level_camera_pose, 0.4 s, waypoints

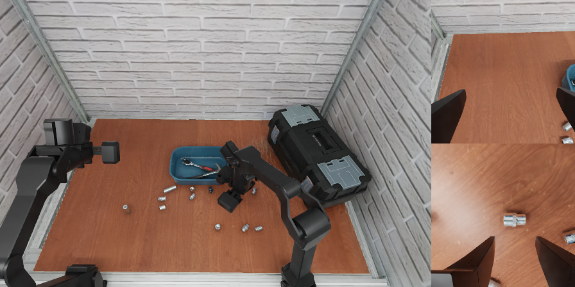R 94 816 409, 0 100 -1, 62 0 78, 38. L -360 602 467, 1 64 77, 100 1 -1, 86. Camera 883, 1 78 63, 100 -1 0
R524704352500600499562500578038 L410650367501564577600501499086

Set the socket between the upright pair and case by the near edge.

R523705353500600500562500578039
